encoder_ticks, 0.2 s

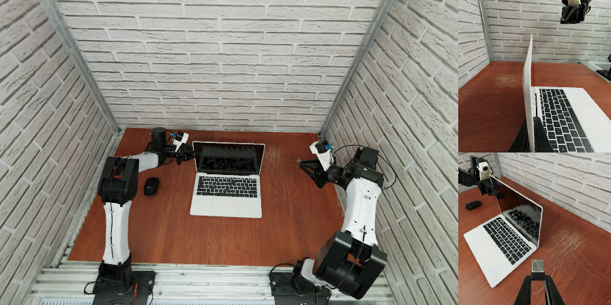R joints -29 78 71 -54 -61 -57, 328 -319 266, 64 64 -43, 70 -71 -1, 13. L joints -6 133 89 22 86 20, 473 79 143, -6 -100 -2, -100 5 5, 5. Camera -122 -45 882, 63 -1 -78, 1 -100 2
1714,2932,2855,1437,1356,1404,13,1977,3561,3057,2300,3031,2272,5

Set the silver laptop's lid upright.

1714,2932,2855,1437,1356,1404,6,1970,3531,3015,2329,2995,2258,0
